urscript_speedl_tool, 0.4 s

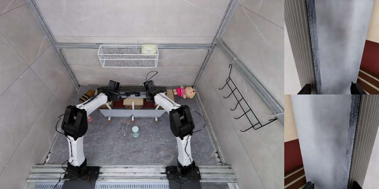R 68 751 652, 1 71 70, 0 -70 71, 48. L -202 751 654, 0 71 70, -1 70 -71, 48. Camera 888, 0 76 65, 100 0 0

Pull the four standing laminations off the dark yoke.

speedl(in_tool([-0.005, -0.024, -0.027, -0.01, 0.00, 0.00]), a=5) # right
rq_move(121) # right
speedl(in_tool([-0.003, 0.026, -0.027, 0.03, 0.00, -0.01]), a=5) # left
rq_move(121) # left
